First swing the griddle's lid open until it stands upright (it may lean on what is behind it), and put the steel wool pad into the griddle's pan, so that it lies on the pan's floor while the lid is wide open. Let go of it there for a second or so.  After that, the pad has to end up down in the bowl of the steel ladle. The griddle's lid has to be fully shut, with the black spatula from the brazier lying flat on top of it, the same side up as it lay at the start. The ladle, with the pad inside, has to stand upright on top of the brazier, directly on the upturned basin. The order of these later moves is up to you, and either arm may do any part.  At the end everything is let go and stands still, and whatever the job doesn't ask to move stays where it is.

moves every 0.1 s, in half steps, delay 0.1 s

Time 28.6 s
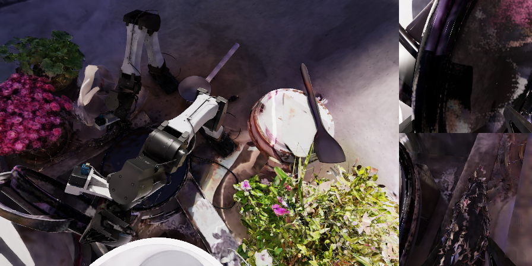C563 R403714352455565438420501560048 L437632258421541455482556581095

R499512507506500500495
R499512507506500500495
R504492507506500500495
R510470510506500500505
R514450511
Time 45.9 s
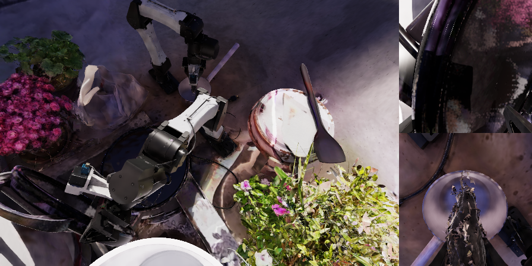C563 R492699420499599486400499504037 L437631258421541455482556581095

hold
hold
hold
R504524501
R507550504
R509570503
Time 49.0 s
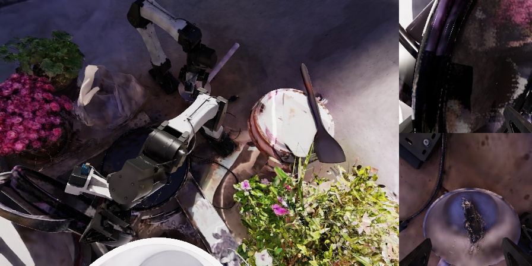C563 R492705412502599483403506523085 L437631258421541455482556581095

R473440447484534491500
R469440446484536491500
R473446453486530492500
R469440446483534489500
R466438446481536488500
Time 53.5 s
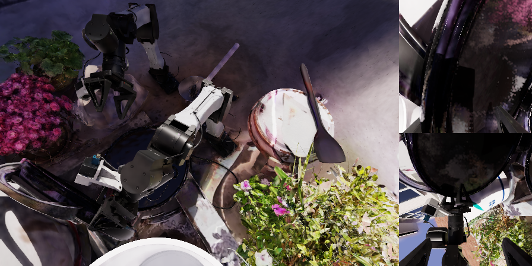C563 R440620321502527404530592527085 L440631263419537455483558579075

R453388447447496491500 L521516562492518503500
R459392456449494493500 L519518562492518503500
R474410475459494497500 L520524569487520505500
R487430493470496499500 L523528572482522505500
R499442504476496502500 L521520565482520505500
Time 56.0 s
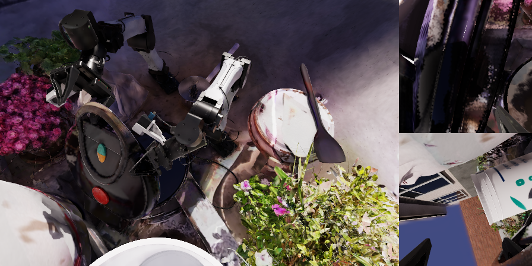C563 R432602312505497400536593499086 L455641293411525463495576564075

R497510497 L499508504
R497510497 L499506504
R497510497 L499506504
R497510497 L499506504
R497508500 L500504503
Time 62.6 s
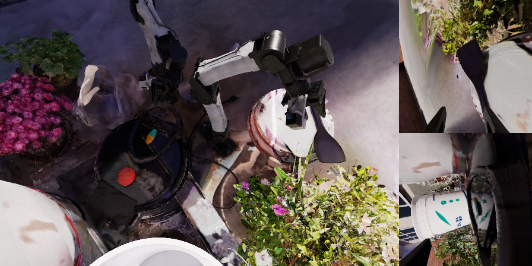C563 R461666357465527410515596523086 L586636332564567462438574526047

R496564524512510517500 L548510592520468505500
R496564524512510517500 L542510595520468505500
R495556523512510517500 L530502570514476502500
R495560523513510518500 L525506573516476504500
R495564523515510519500 L523506580514476505500
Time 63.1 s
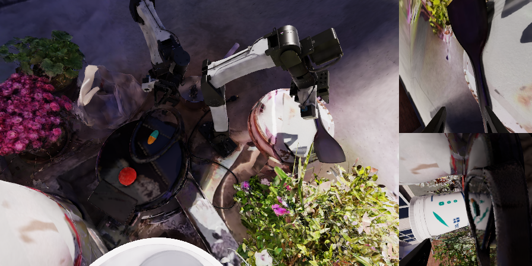C563 R462671358463525411514597521086 L593641347564574479428567520047

R498572523516510521500 L528510598517470508500
R496568521517508519500 L523508577514476505500
R496570521517508519500 L515510577514478508500
R496572521516508521500 L511508585514476508500
R498578523518510522500 L510510603516470509500
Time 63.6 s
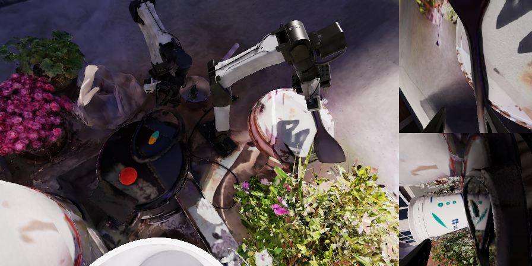C563 R462674359461524411513597520086 L597644360560579492422561513047

R496572521518508522500 L511510582514476508500
R495570523518508522500 L504512581514478511500
R495568523516508521500 L499510588514478511500
R495574526518508522500 L496512603515472514500
R495572526518508522500 L495510584512478511500
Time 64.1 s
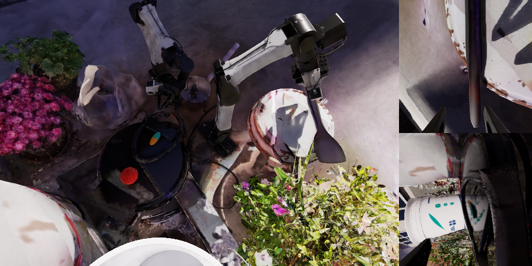C563 R463679360459523412512597520086 L598648375554584505416554504047

R499574533515508522500 L497504552510486507500
R502574541511510524500 L496498527509494503500
R511568561502510524500 L498492520508496500500
R516556570496510524500 L499490518507496498500
R516554573498508523500 L499490518507494498500
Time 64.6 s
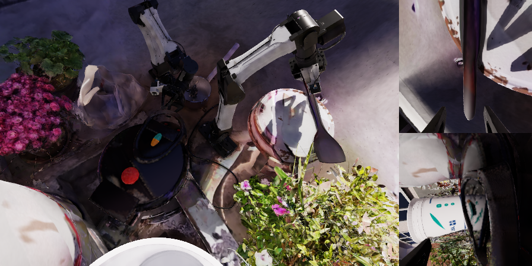C563 R466682364457517412511598514086 L598650381550586509413550500047

R505556568503506525500 L499490518507494498500
R499556559506506525500 L500494517506496500500
R496558551511504527500 L502498513
R497560544516502529500 L502502507
R498562540518500531500
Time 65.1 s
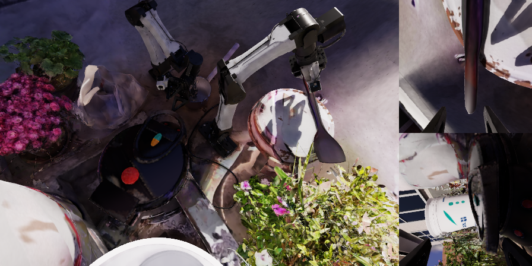C563 R470681372455507411514599500086 L598649383550586512414550500047

R497564538519500532500
R498566537521498533500
R500566535519498535500
R498564531521498536500
R495566526524498536500
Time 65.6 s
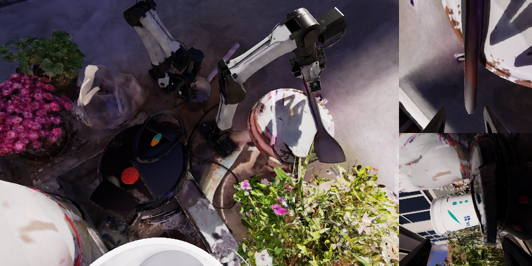C563 R471681376454504411516599496086 L598649384550586513413550500047

R495564520524498536500
R496564518524496536500
R498566517526496536500
R498566517526496536500
R496558513525498535500
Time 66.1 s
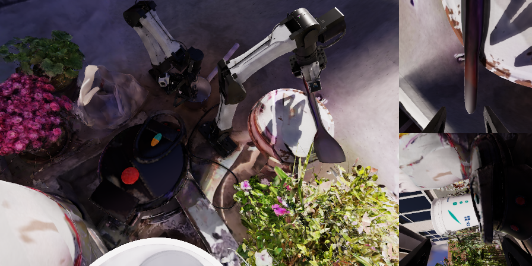C563 R471682378454503411514599496086 L598649384550586513413550500047

R495550509521498531500
R494536506516500524500
R497520503512500517500
R499508501509500511500
R499504501504500507500
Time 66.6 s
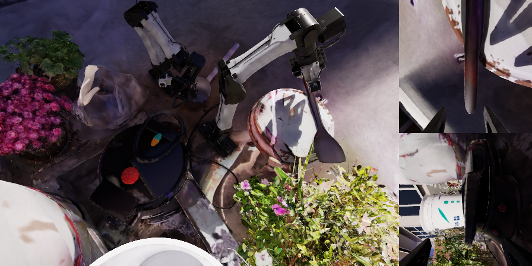C563 R470688379454505411502600505086 L598649384550586513413550500047

hold
R501496499
R501496499
R501496499
R501496499
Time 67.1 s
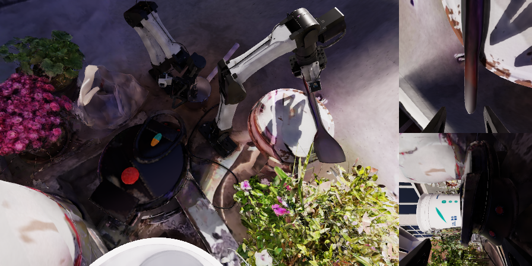C563 R470689379454506411499600507086 L598649384550586513413550500047

R501496499
R501496499
hold
hold
hold
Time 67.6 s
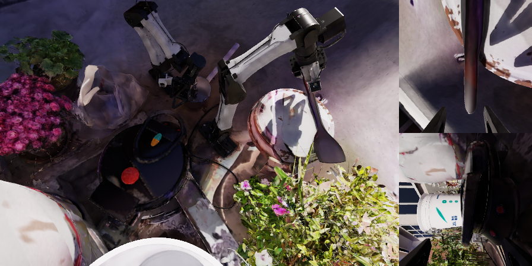C563 R470689379454506411500600506086 L598649384549586513413550500047

L510522496497500503500
L520546491493502507500
L527556492493502507500
L531546494
L531536494497500494500
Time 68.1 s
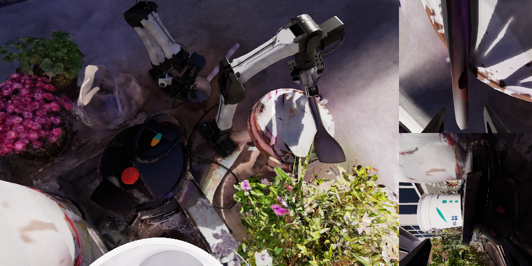C563 R470689379454506411500600506086 L598658384542590510410543499047

L528526494500500492500
L524506495501500487500
L518496492500500489491
L514494491498500493491
L511492491498500493482
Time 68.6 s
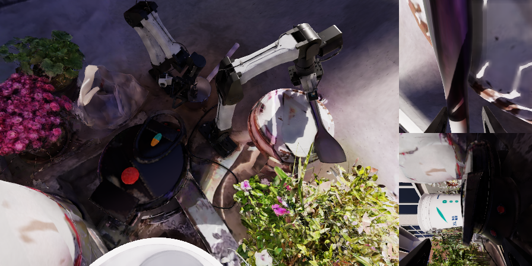C563 R470688379454506411500600506086 L601663384543590510410543499041

L510494493500500494482
L508494491498500496482
L504494493498502496483
L501496496500502497483
L501496499500500497491
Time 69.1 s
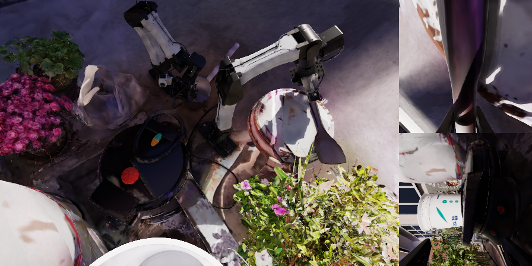C563 R470688379454506411500600506086 L602663383544589509410545498026

L501494499500500497491
L501482499500500497491
L503470500
L501458499
L501460499
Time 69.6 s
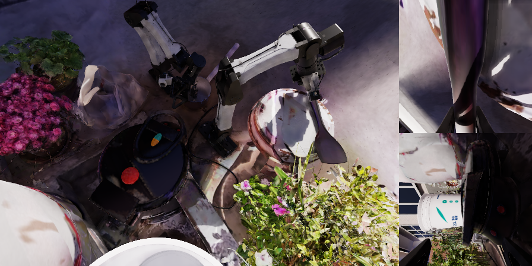C563 R470688379454506411500600506086 L602660383547588510412547499025

L499486499497500509490
L499506499496500510490
L499514499496500510490
L500512500497500509490
L501510501497500506490
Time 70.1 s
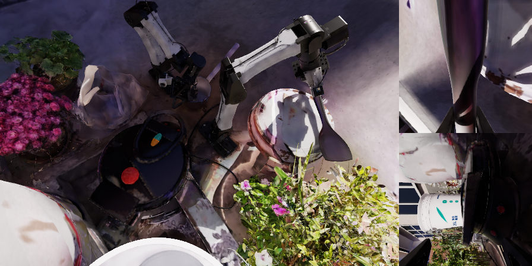C563 R470688379454506411500600506086 L602655383547588510412548499025

L504510501
L504506501
hold
hold
hold
